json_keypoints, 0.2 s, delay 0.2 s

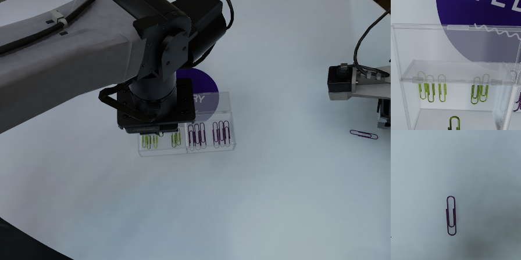R 255 -288 74, -1 -1 -100, 96 -28 0, 24. L 254 63 66, -3 3 -100, 6 -100 -3, 7. Camera 55 18 567, 36 -2 -93, -4 -100 0
{"right": {"points": [255.3, -286.6, 194.4, 233.6, -282.4, 74.4, 275.5, -294.4, 74.3]}, "left": {"points": [257.7, 59.2, 186.1, 255.1, 49.2, 65.8, 253.5, 76.0, 66.6]}}

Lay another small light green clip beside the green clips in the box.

{"right": {"points": [257.0, -287.6, 181.1, 234.4, -281.7, 61.4, 276.9, -292.7, 60.8]}, "left": {"points": [251.8, 54.7, 184.2, 251.2, 44.1, 64.1, 250.4, 67.3, 64.3]}}
